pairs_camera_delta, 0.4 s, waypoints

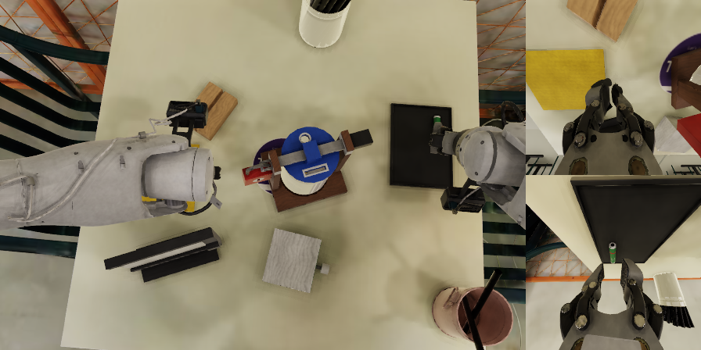R 356 -72 904, 3 -18 98, -100 -8 1, 29. L -121 -9 900, 1 -3 100, 100 5 -1, 0. Camera 915, 0 -23 -97

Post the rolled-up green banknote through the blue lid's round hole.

R: position x=-1 y=+8 z=+36 rotation rx=+0.0 ry=+0.5 rz=-0.1 grip=-1 | L: position x=+0 y=+0 z=+0
